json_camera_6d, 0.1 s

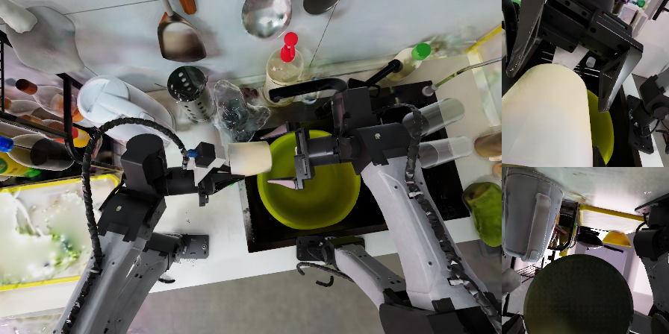R 40 -18 486, -91 12 40, 16 98 6, 92. L -26 18 482, 96 -8 26, 19 88 -44, 8. Camera 873, -2 -13 -99
{"right": {"position": [0.040, -0.018, 0.486], "rotation": [0.386, -0.121, 0.914, 0.162, 0.985, 0.062], "gripper": 0.092}, "left": {"position": [-0.026, 0.018, 0.482], "rotation": [0.196, -0.475, -0.858, 0.188, 0.877, -0.442], "gripper": 0.008}}

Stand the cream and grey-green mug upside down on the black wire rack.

{"right": {"position": [0.030, -0.020, 0.495], "rotation": [0.394, -0.109, 0.913, 0.143, 0.988, 0.056], "gripper": 0.093}, "left": {"position": [-0.026, 0.018, 0.482], "rotation": [0.195, -0.473, -0.859, 0.188, 0.878, -0.441], "gripper": 0.000}}
